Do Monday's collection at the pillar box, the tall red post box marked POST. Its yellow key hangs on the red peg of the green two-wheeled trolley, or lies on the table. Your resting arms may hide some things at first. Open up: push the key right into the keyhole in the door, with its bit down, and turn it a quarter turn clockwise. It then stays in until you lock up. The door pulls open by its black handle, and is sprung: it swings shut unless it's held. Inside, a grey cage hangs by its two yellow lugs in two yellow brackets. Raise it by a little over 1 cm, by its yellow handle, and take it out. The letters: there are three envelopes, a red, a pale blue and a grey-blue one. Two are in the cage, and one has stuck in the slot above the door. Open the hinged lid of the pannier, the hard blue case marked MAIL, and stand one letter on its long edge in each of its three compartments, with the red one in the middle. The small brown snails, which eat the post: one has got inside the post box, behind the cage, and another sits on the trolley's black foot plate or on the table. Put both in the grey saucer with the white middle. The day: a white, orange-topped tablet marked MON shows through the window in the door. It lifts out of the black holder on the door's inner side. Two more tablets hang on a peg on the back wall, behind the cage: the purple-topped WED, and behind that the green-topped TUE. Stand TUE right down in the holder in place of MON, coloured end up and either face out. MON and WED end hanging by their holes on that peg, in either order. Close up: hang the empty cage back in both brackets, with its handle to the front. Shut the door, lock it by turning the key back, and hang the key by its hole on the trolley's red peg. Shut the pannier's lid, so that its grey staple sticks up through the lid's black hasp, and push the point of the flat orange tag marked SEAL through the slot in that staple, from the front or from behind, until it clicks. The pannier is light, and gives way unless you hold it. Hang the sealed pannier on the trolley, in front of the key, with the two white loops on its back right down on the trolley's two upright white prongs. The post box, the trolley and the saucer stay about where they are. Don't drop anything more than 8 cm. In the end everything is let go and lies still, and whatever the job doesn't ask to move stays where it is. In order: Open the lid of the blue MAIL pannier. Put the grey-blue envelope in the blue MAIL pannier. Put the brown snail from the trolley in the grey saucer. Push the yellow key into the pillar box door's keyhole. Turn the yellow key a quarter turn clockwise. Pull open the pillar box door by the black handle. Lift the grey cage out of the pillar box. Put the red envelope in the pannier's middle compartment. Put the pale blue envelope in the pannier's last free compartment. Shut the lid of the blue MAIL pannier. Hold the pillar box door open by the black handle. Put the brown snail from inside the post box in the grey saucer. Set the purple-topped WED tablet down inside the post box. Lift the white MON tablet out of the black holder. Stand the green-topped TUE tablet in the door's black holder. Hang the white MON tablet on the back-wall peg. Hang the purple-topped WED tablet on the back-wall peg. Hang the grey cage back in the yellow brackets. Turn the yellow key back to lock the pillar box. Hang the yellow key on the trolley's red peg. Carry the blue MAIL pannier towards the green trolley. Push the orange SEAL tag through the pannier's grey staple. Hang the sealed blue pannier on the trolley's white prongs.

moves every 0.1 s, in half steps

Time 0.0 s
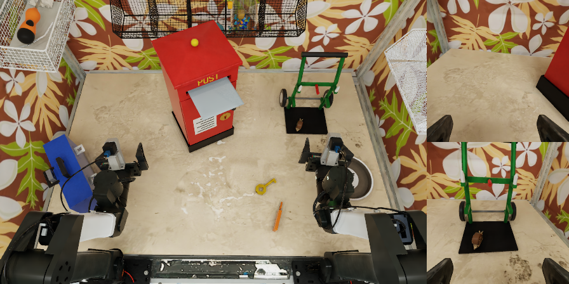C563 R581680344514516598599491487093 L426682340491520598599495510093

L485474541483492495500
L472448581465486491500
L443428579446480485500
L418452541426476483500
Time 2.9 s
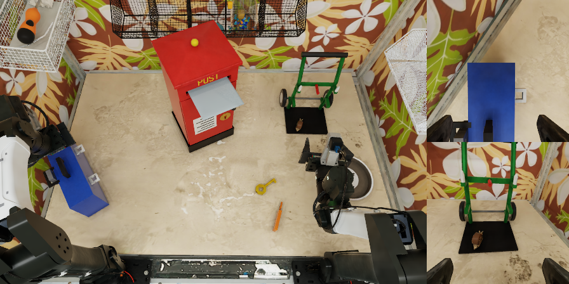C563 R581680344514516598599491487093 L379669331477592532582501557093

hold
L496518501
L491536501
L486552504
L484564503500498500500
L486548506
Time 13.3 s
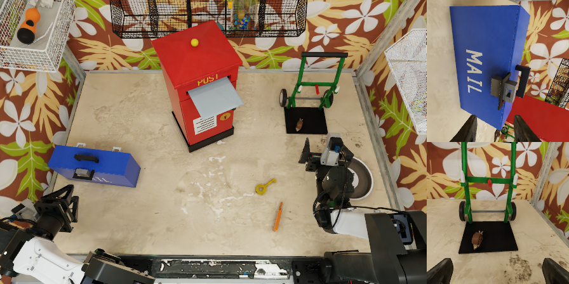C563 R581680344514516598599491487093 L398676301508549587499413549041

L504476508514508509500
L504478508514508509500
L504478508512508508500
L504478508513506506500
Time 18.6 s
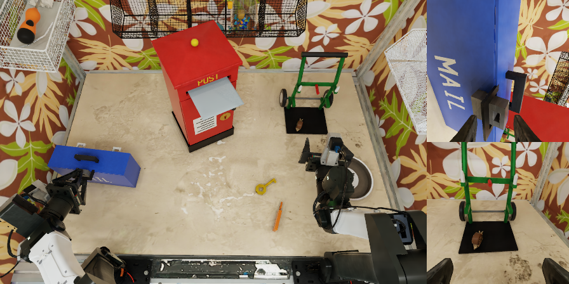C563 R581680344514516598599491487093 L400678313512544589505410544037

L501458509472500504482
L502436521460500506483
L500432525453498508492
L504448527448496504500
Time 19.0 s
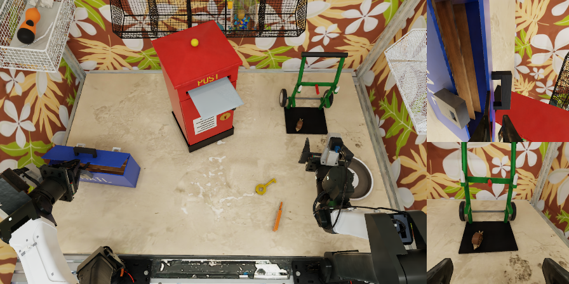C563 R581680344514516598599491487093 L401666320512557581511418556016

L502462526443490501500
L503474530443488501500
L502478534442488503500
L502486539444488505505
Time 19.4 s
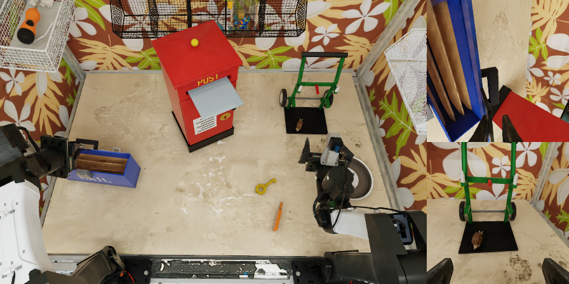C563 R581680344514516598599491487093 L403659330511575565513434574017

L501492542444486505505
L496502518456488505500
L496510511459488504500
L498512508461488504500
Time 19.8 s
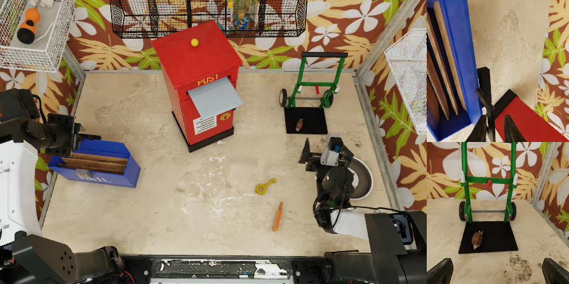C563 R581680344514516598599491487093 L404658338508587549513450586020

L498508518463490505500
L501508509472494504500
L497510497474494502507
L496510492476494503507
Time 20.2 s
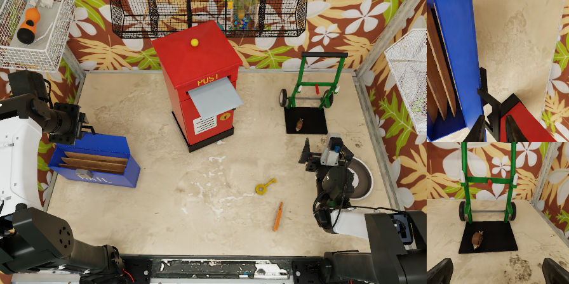C563 R581680344514516598599491487093 L404659343506592539513461591025

L497508501478496503500
L502512501478496503500
L501510498479496502500
L499508496480496502500
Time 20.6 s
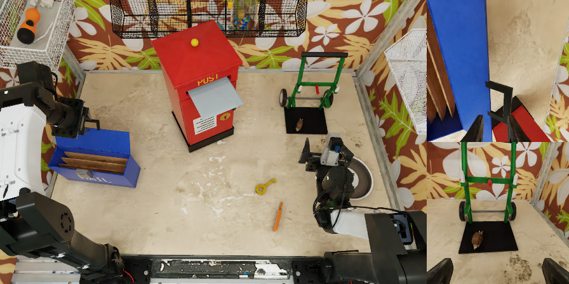C563 R581680344514516598599491487093 L405661346505594533513467594027

L499508497480496502500
L498508493482496503500
L499506489485496501500
L497504484487498502500
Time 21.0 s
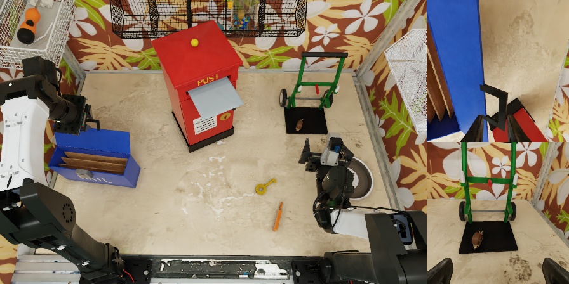C563 R581680344514516598599491487093 L405661347505596529512471595027

L497500484489498503500
L496500486491498501500
L498502487491498501500
L499502485491498501500
L499502485491498501500
L498502487491498501500
L498502487491498501500
L498502487491498501500
L498502487491498501500
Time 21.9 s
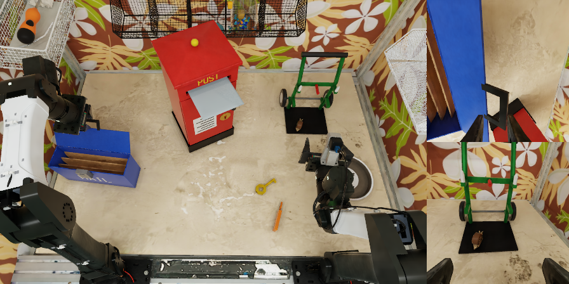C563 R581680344514516598599491487093 L405661347504596528512472595027

L498502487491498501500
L497502489493498502500
L499502491
L500502494
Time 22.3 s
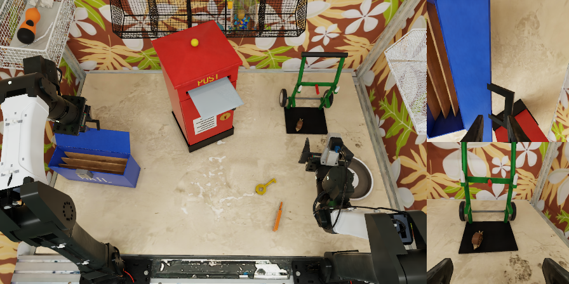C563 R581680344514516598599491487093 L405661346504597525511475596027

hold
hold
hold
L498460487500504500500
L495420475502506501500
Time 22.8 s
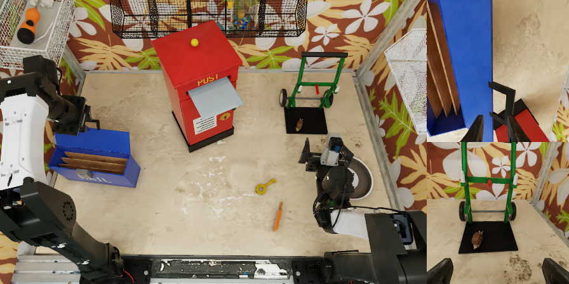C563 R581680344514516598599491487093 L405659345503597525512475596027

L501416484517526505500
L514440490526548510500
L524472491531562514500
L527466507543570518500
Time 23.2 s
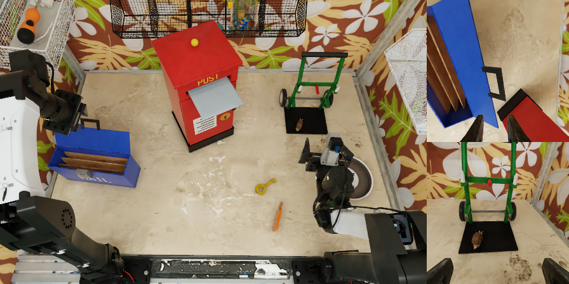C563 R581680344514516598599491487093 L406652343504595532531468589027

L531454522552574521500
L533446534558576523500
L539448536559578525509
L543448535561578526509
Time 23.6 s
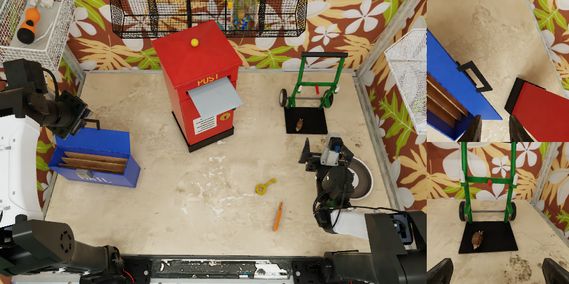C563 R581680344514516598599491487093 L411648345510587549561456566033

L548446534562578528505
L550442533564578529500
L555442532566576531500
L560442530567576532500
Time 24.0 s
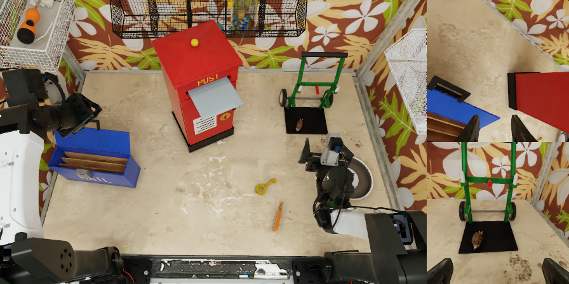C563 R581680344514516598599491487093 L417645348519576562583454531035

L564442524569576533500
L565440521571576533500
L568438517573574534500
L569438514575574534500
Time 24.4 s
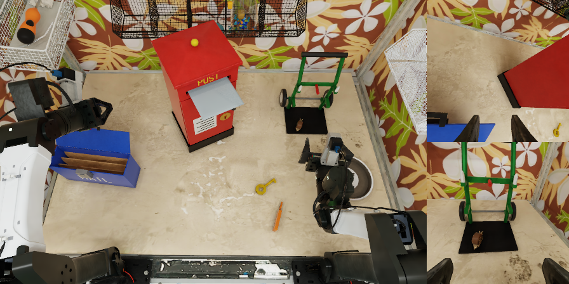C563 R581680344514516598599491487093 L425643350532563571593463491035

L573438509577572535500
L573440502577572535500
L575440496579570536500
L576440493581570536500
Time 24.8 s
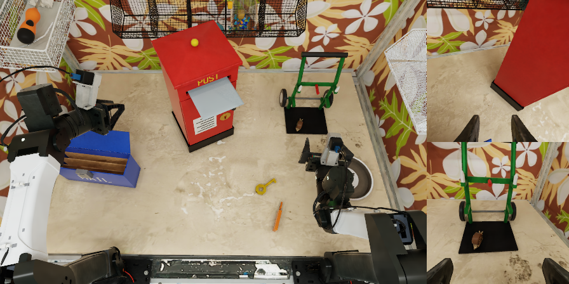C563 R581680344514516598599491487093 L434640350546549574588484456035

L576444486583568535500
L577446483583568535500
L577448476584566533500
L576446474586564532500
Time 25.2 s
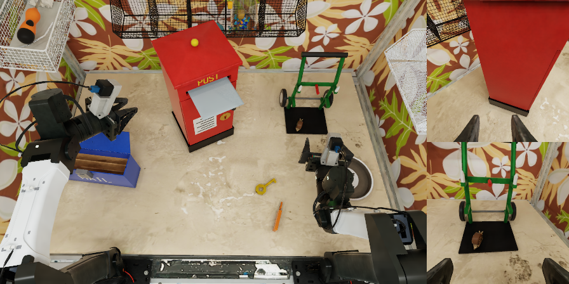C563 R581680344514516598599491487093 L445639349561536571572513432035

L575450467587564530500
L573450462589562530500
L572452460590560529500
L570456457592560527500
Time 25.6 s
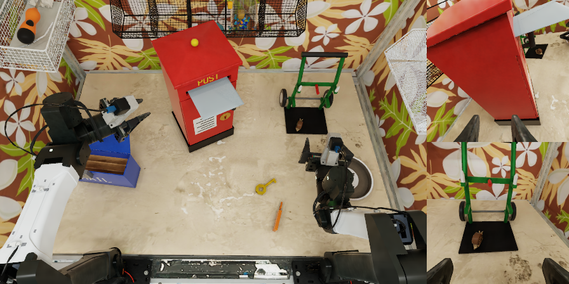C563 R581680344514516598599491487093 L455637346575523562548545425035

L568458457593558525500
L566462456593556523500
L565468460591554523500
L563476461590552520500
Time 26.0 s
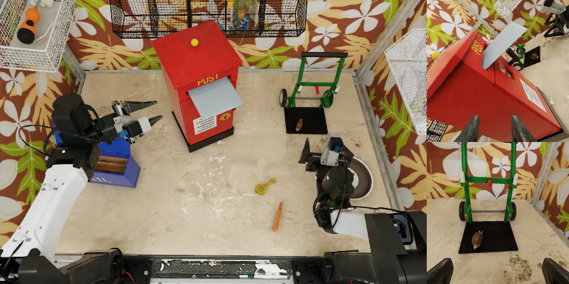C563 R581680344514516598599491487093 L465633341587511548524576440035

L561480467591550518500
L559482466591548517500
L555480473588544513500
L550478476584540512500
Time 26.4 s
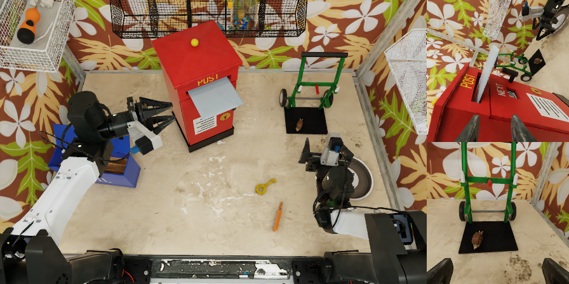C563 R581680344514516598599491487093 L474633339595504532507594468035

L540476481573534509500
L532470485565530506500
L519470485549522503500
L509476484535516501500
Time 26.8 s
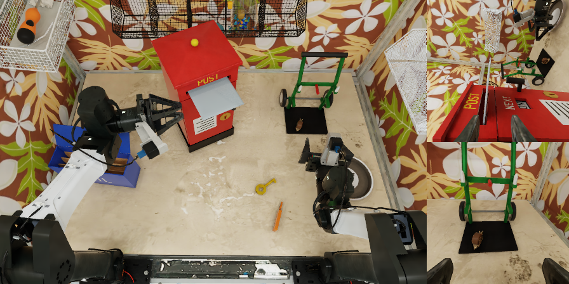C563 R581680344514516598599491487093 L479632339598501522501600491035

L503480484523510499500
L502484486517508499500
L502488488513508500500
L502490488511508499500
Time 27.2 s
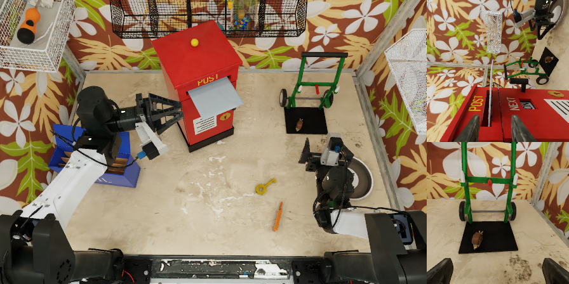C563 R581680344514516598599491487093 L479631339598500521501600495035

L502490488508508501500
L502490488508508501500
L502492488508508501500
L502492488508508501500
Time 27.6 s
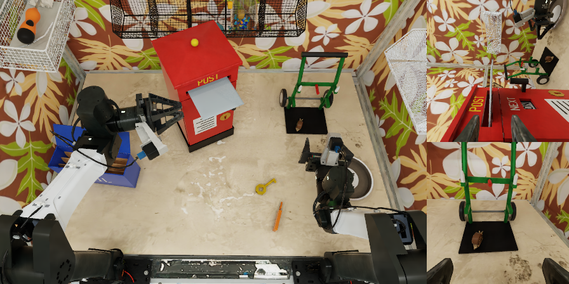C563 R581680344514516598599491487093 L479631339598500521501600496035

L502490488506508500500
L502490488506508500500
L502490488506508500500
L502490488506508500500
L502490488506506500500
L502490488506506500500
L501490490506506500500
L501490490506506500500
L502490488506506500500
L501490490506506500500
L501490490506506500500
L502490488507506498500
L501490490507506498500
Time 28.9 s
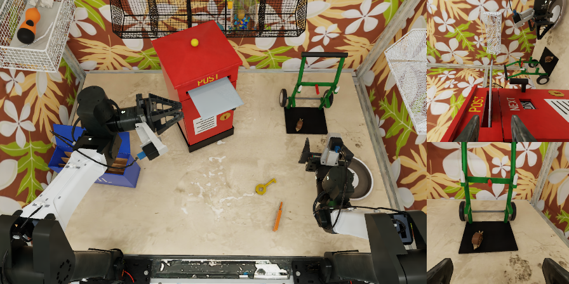C563 R581680344514516598599491487093 L479631338598500521501600497035

L501490490506506500500
L502492488504506499500
L502494488504506499500
L501492490504506499500
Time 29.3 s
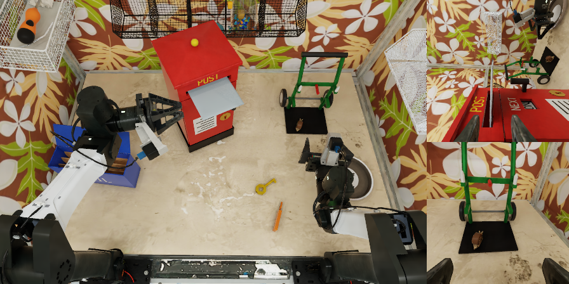C563 R581680344514516598599491487093 L479630338598500521501600497035

L502492488504506499500
L521492498504506499500
L538490506504506499500
L539490508504504499500
L534490511
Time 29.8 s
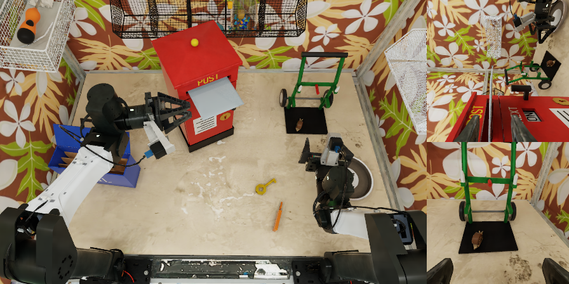C563 R581680344514516598599491487093 L484631339598500517501600497035

L529490509
L527488509
L519490506
L513490506
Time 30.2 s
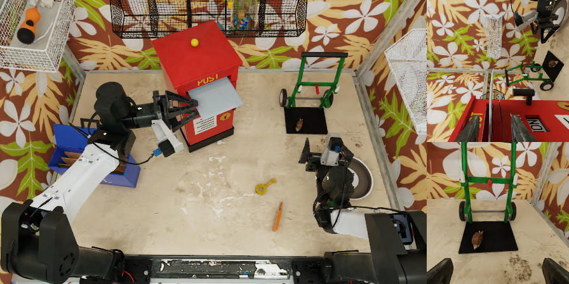C563 R581680344514516598599491487093 L488630340598500518501600497035

L513490504
L516490503
L518490502
L518490504
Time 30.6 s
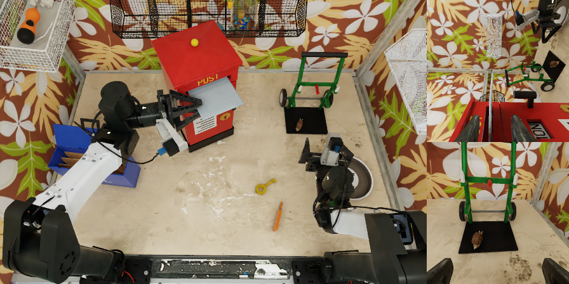C563 R581680344514516598599491487093 L491630340598500518501600497035

L511490504
L508492502
L502492501
L501490498505502497500
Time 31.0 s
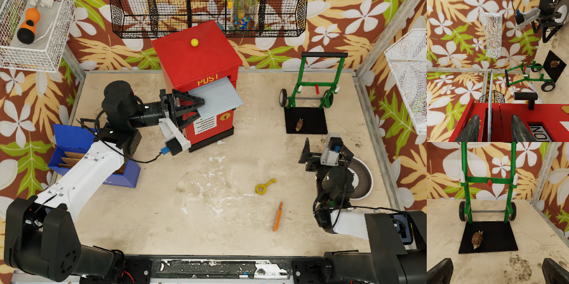C563 R581680344514516598599491487093 L492630341598500519501600497035

L501490498505502497500
L501490498507502498500
L501490498507502498500
L501490498507502498500
L501490498507502498500
L501490498507502498500
L501490498507502498500
L501490496
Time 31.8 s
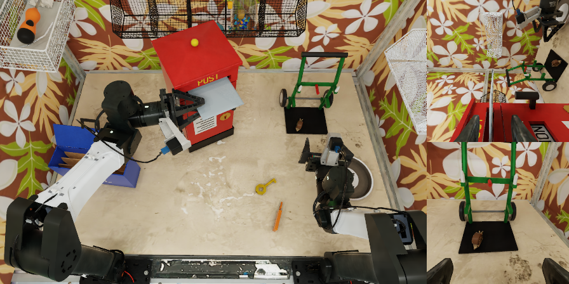C563 R581680344514516598599491487093 L492630341598499519501600498035

L501492496
L501496496
L499498496
L499498496
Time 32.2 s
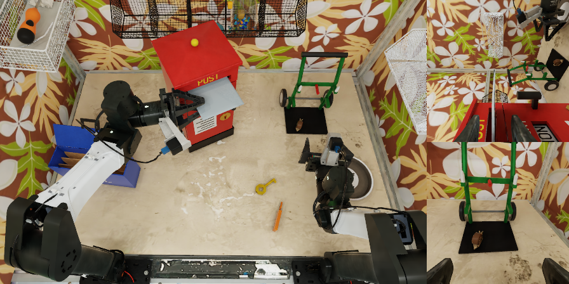C563 R581680344514516598599491487093 L492629341598499519501600500035

hold
hold
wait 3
L501500498498502499465
L501500498498502499465
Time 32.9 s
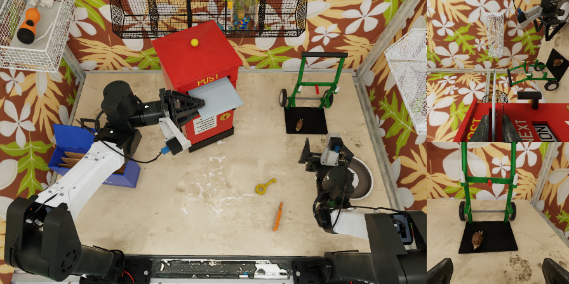C563 R581680344514516598599491487093 L492629341598498519502600500009

L501498498498502499485
hold
hold
hold
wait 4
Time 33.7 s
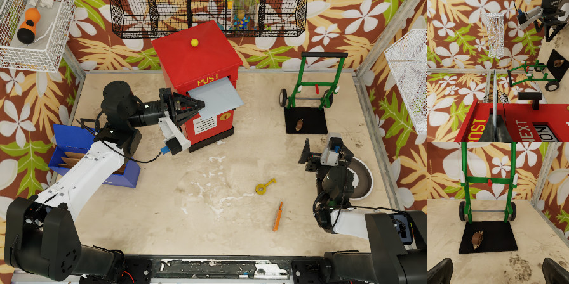C563 R581680344514516598599491487093 L492629341598498518502600500003

L515502465
L533502431
L545504399
L547502387
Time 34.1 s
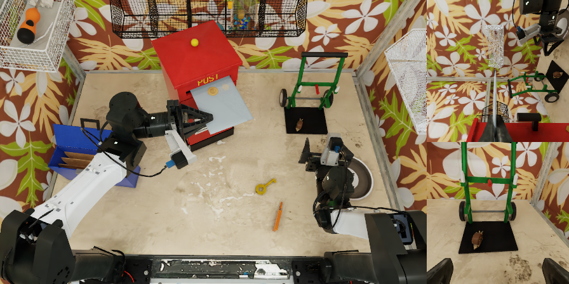C563 R581680344514516598599491487093 L498629329599498514502600500003

L543502398497492501498
L541504404499490502498
L543508405499488502498
L541510406499488502498
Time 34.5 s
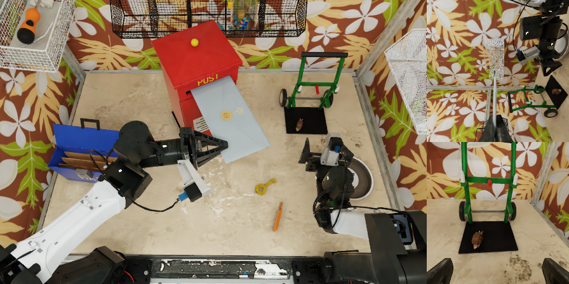C563 R581680344514516598599491487093 L507628310599498512502600499003

L525514409496488507498
L507516418493484510498
L452528439478478531498
L408544452464474547498
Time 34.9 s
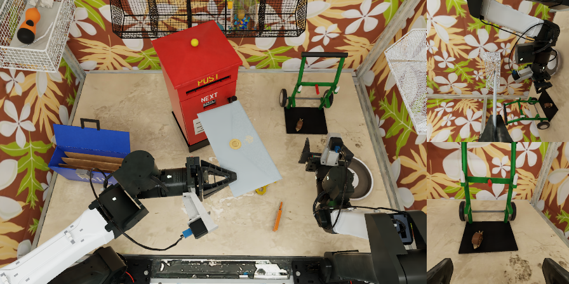C563 R581680344514516598599491487093 L508627294599505512496600493003

L381554479451466560498
L374554493444462564498
L373566510439454565498
L369576515438450564498
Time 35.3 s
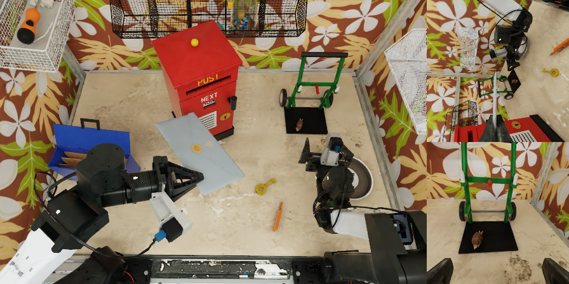C563 R581680344514516598599491487093 L491627295590532528477592468003

L364578519443446561498
L362570523445444560498
L359566528450444558498
L355564534453444556498
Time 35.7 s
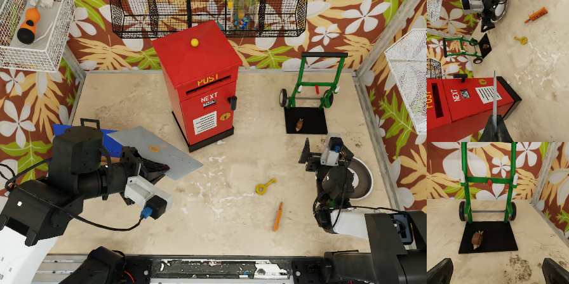C563 R581680344514516598599491487093 L471633303567561541472573438003

L349564538453446556498
L346560541455448555498
L345558545456454553498
L344558547454458551498
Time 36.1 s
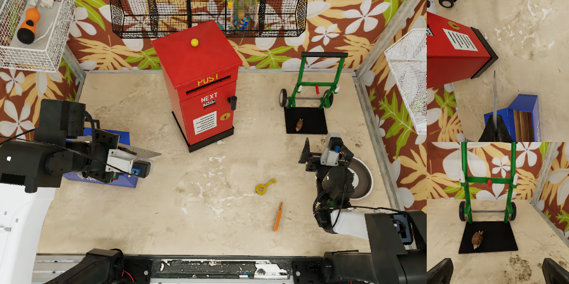C563 R581680344514516598599491487093 L448641315537584540481549415003

L356556544456468545498
L366556539460476540498
L392548524467484531498
L412538514473490525498
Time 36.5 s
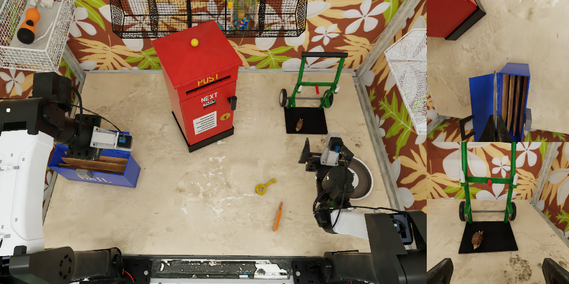C563 R581680344514516598599491487093 L428649325516595527490529405003

L446522498482498517498
L470510488490502512498
L485502482493506508498
L491500482496504507498
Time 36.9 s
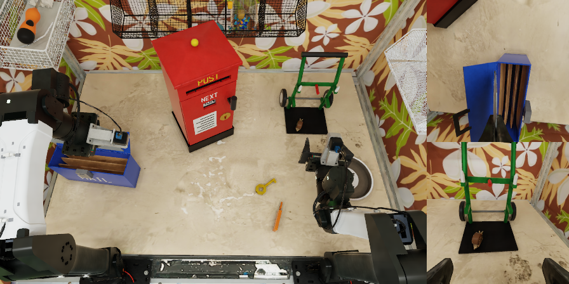C563 R581680344514516598599491487093 L424651326512597523490524403003

L490500484496504505498
L492502485496504505498
L492502485496504505498
L492502485496504505498
L492502485497504503498
L494502486495504503498
L494502486497504503498
L494502486497504503498
L494502486497504503498
L494502486495504503498
L494502486495504503498
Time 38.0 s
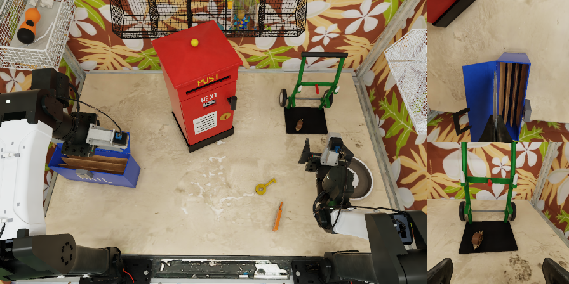C563 R581680344514516598599491487093 L424651326511597523490524403003

L494502486497504503498
L494500487
L494500487
L494500487
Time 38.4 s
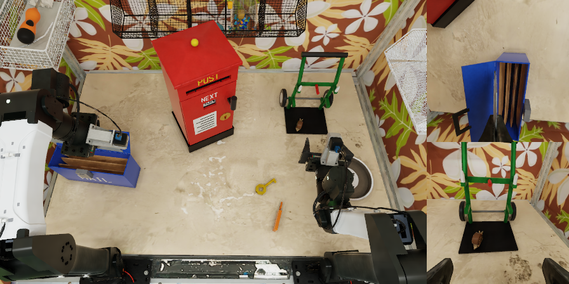C563 R581680344514516598599491487093 L424651326511597522489524404003

L494500487
L494500487
L495500488
L497500491
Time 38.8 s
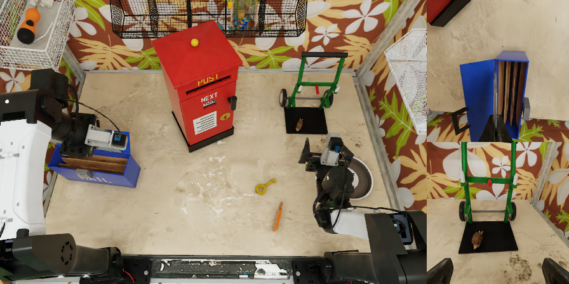C563 R581680344514516598599491487093 L423651326511597522488523403003

L501500492
L500500494
L500500494
L501506496496500499498
L501512496
L501518496494500498498
L501518498494500498498
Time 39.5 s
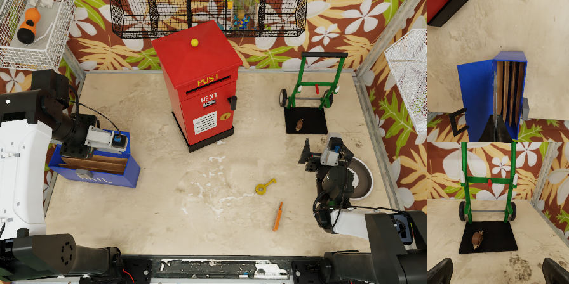C563 R581680344514516598599491487093 L423652325510597521488522403003

L501520498494500498498
L500522500492500498498
L499526502492500498498
L501522504494500498498
